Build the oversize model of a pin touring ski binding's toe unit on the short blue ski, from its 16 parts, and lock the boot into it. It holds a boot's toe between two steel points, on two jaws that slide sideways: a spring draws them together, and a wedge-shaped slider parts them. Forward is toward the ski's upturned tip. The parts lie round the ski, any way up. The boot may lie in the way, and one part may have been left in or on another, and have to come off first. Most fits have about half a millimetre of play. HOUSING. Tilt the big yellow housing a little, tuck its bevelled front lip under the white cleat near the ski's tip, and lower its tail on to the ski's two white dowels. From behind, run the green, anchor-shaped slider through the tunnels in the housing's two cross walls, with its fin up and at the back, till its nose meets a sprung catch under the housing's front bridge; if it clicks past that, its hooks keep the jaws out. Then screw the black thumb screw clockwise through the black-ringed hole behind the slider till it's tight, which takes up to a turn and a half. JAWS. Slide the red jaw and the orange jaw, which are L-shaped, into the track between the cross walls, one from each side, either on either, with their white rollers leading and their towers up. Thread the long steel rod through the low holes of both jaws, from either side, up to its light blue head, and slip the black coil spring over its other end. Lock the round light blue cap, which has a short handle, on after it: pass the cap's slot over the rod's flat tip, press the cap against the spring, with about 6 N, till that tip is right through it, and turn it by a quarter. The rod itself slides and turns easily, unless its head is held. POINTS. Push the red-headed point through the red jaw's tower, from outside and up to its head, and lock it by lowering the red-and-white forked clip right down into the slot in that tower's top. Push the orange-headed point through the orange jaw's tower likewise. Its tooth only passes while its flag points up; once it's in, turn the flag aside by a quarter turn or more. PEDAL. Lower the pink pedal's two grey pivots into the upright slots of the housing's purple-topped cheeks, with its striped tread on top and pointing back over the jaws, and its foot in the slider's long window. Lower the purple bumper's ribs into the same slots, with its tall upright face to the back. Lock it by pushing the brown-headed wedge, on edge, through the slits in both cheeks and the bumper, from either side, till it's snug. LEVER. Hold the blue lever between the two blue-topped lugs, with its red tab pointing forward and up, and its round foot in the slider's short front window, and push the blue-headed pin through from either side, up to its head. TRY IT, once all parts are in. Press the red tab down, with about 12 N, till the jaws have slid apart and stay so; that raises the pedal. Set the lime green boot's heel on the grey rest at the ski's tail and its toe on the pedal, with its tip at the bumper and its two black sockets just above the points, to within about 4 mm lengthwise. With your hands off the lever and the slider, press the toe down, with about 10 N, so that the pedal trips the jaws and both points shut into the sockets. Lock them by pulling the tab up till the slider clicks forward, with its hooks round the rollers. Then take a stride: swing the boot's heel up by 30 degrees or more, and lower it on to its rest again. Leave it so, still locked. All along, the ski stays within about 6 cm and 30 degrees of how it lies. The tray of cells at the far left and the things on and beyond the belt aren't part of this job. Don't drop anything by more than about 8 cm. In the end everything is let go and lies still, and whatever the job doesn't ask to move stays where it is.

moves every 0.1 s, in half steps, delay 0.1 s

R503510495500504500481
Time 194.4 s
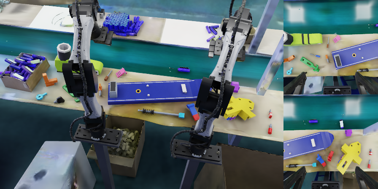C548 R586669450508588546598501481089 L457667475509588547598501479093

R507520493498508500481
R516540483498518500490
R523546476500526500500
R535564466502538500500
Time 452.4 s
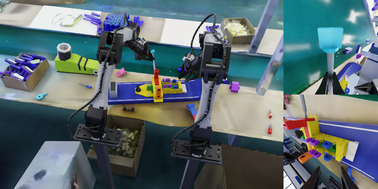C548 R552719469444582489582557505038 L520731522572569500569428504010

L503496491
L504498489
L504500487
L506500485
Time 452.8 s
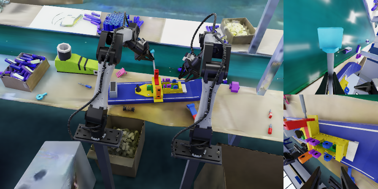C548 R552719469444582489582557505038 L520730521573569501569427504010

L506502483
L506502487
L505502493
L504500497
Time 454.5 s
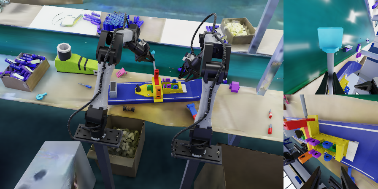C548 R552719469444582489582557505038 L520730518573568500568427504010

L500498488
L502500486
L502500484
L502500486
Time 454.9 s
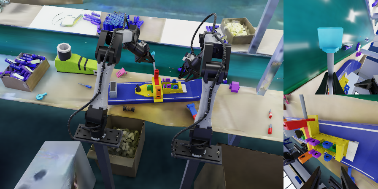C548 R552719469444582489582557505038 L520730516574568500568427504010

L500502484498500500491
L500502486
L500502484
L500502484
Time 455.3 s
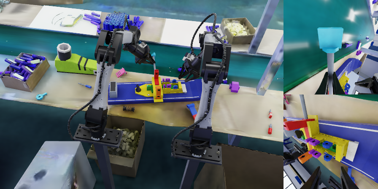C548 R552719469444582489582557505038 L521730514574568499568426503010

L500502488
L498502488
L498502488
L498502490
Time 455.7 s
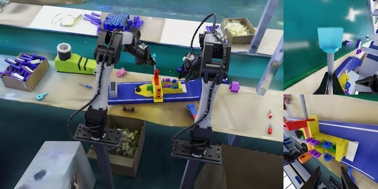C548 R552719469444582489582557505038 L521730511574567499567426503010

L498502488
L498502486
L498502488
L498502488
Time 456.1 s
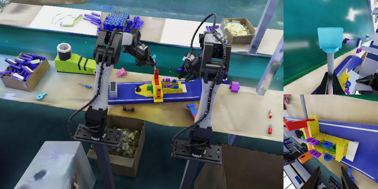C548 R552719469444582489582557505038 L521730509574567499567426502010

L498504488
L497504490
L498504486
L498504484
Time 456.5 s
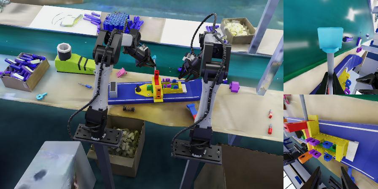C548 R552719469444582489582557505038 L521730507574567500567426502010

L498504486
L498504484494498503491
L498506484494498503491
L498504484494498503491
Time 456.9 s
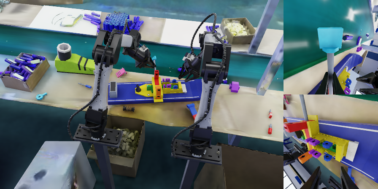C548 R552719469444582489582557505038 L521730505574567500567426502010

L497504482
L497504480
L498504484
L497504482
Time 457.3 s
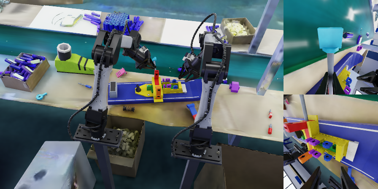C548 R552719469444582489582557505038 L521730503574567500567426502010

L497504480494498503491
L497504482494498503491
L497504482
L497504480
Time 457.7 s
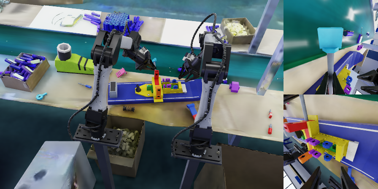C548 R552719469444582489582557505038 L521730502574567500567426502010

L497506480494498503491
L499506478494498503491
L499506478
L497504482
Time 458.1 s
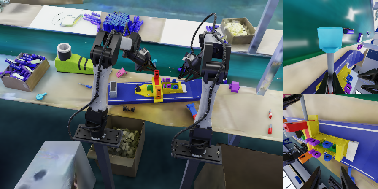C548 R552719469444582489582557505038 L522730498574567499567426503010

L498504486
L498504484
L498504484
L499506480
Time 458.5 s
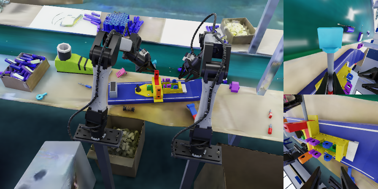C548 R552719469444582489582557505038 L522730497574567500567426502010

L499506480
L497504482
L498504490
L497504494
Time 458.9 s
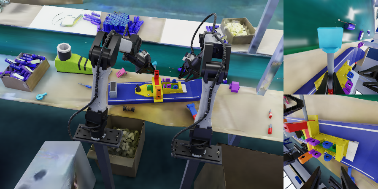C548 R552719469444582489582557505038 L522730495574567500567426502010

L497504494
L497504494
L497504494
L497504494
L497504494
L497504496
L498504498
hold
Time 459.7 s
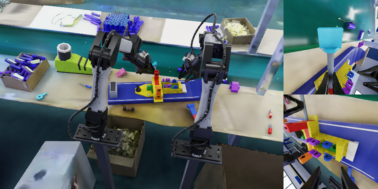C548 R552719469444582489582557505038 L522730494574567499567426503010

hold
L498502500500500500516
L498502500500500500516
L498502500500500500513
L500504502
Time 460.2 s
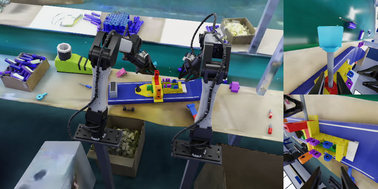C548 R552719469444582489582557505038 L521730494574568499567426504024

L501506504
L501504504
L501506504
L500506502
L502504502
L502504502
L500504502
L500504502
L500506502
L500506500
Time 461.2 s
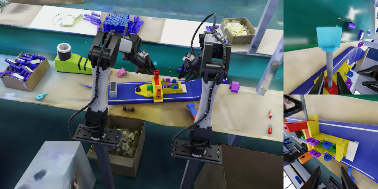C548 R552719469444582489582557505038 L522729494574567499567426504024

L500506500
L500506500
L500506498
L500506498
L500506498
L500506498
L500504500
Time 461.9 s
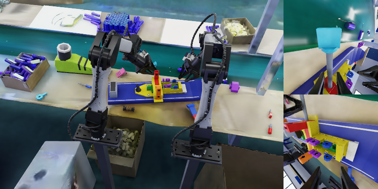C548 R552719469444582489582557505038 L522730494574567499567426504024

hold
hold
hold
hold
R493500493505488495461 L490490500500500500520
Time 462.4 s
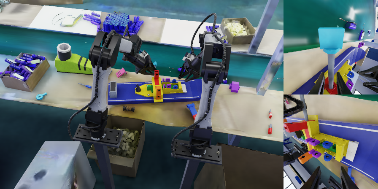C548 R552719469444582489582557505038 L522730494574567499567426504024

R483500484513476490461 L480482501500500500520
R469500472522458483485 L474474500500500500510
R462500465531444475500 L468466501
R467498471535442475500 L471460508500502500500
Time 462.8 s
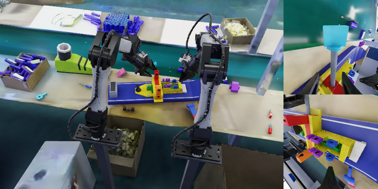C548 R547719465450585486583552522000 L519731493573568497568427505044

R476502477535446475500 L477454512
R485506482531452477500 L485452521502506498500
R488508486529456477500 L485462522498508498500
R488508486527456480500 L486474528492510499500
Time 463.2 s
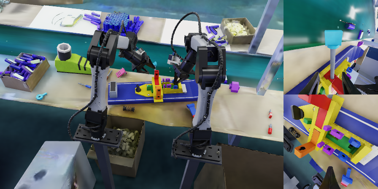C548 R541718459464592487576537553000 L516725498574567497567426502044

R486506488527458480500 L486490528488510502500
R486504488527458480500 L486496524484510502500
R484504490527460480500 L487496520484510502500
R484504490527460480500 L487490520486510502500
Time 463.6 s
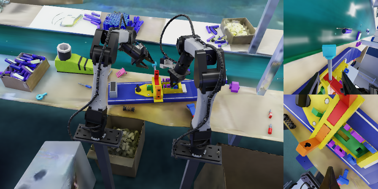C548 R537718456472596490567526570000 L516725505573567491568427502044

R486504490527460480500 L487490520486510502500
R487504492527460480500 L487490518484510502500
R485504492528462482500 L486492516484510502500
R485504492528462482500 L487494508482510503500
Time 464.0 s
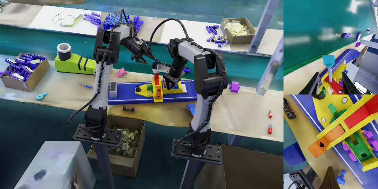C548 R533718452482598496552513585000 L515724512573568487568427500044

R483504493530460481500 L486494502482508503500
R483502494530460481500 L489494496484506500500
R481502497530460481500 L491494493484504500500
R484504498528464482500 L498500488486504500500
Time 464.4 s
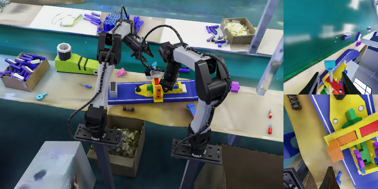C548 R529719448489599504533499595000 L515724515572567482569427500044

R484506498528464482500 L504506489488502502500
R486508500526466482500 L504506485490500502500
R486508502526468484500 L502500488492500501500
R489510506526470484500 L498498490492500501500
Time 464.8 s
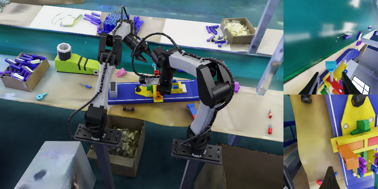C548 R526720444495599512513489599000 L515725515571567480569427501044

R491514509524472486500 L498498490492500501500
R493516517525476488500 L498498490492500501500
R495518523523478488500 L498496490494500501500
R495520531519484493500 L499496492
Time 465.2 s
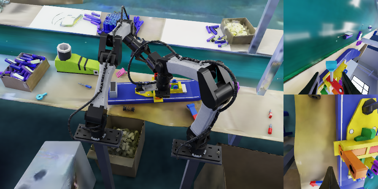C548 R524723443499598519498481598000 L515725515571567479569428502044

R496522537514492496500 L499496494
R496516537512496498500 L500496498
R499514533508498497500
R502512528506500497500
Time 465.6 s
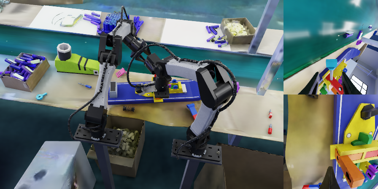C548 R523724446498597523493477597000 L515725514571567478569428503044

R504510528
R502508524
R501506522
R499504520
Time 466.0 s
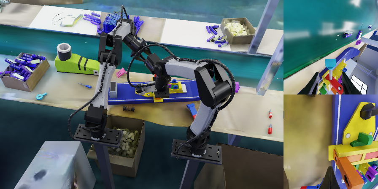C548 R523725447499597523493477597000 L515724514571567478569428503044

R501504520
R501504520
R501504518
R500502516
R500498512
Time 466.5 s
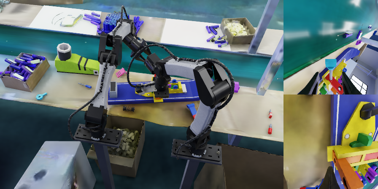C548 R523726448499597523493477597000 L515725514571567478569428503044

R499496508
R499496506
hold
hold
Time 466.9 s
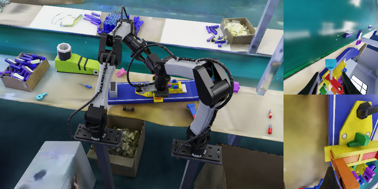C548 R523726450499597525494475597000 L515725514571567478569428503044

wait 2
L507508495498498502500
L515514492
L521520489
L527514490
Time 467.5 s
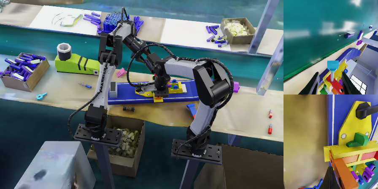C548 R523726450499597525494475597000 L516729513571567476570428506044

L528506496
L524498500506498501500
L521492503508498501500
L518492501509498503500
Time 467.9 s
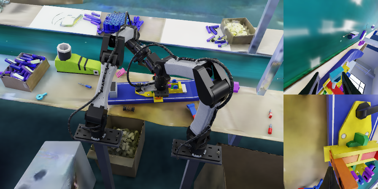C548 R523726450499597525494475597000 L519732512571566476569428506044

L514490500507498503500
L508484501507498503500
L503476506509498503500
L499476504507498503500
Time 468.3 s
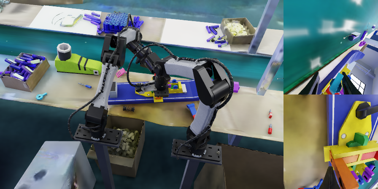C548 R523726450499597525494475597000 L521734511571566475569428506044

L498476502507498503500
L498476502507498503500
L498476502507498503500
L499476504507498503500
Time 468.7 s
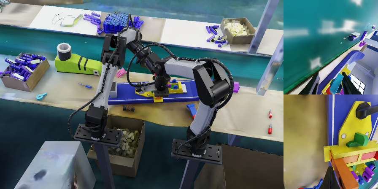C548 R523726450499597525494475597000 L521734511571567476570429507044

L501476504506498501500
L501484504
hold
L498506500
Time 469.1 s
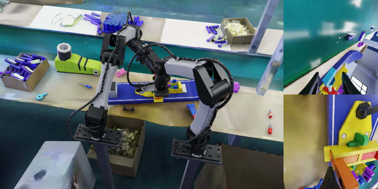C548 R523726450499597525494475597000 L521730512571568479570429504044

L498508498
L500508498
L500508498
L500506500
L500506500
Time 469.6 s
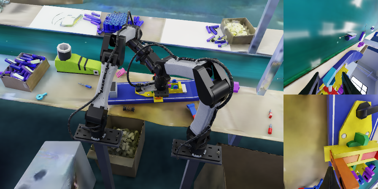C548 R523726450499597525494475597000 L521730512570568479570429505044

L500506500
L500506500
L500506500
L500506500
L500504500
L500504500
L500504500
L500504500
L500504500
L500504500
L500504500500500500460
L500504500500500500460
L500504500500500500478
L502502500498500498492
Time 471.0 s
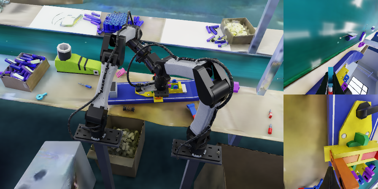C548 R523726450499597525494475597000 L521731512570568479570429504009

L502502500498500498492
L502502500498500498492
hold
hold
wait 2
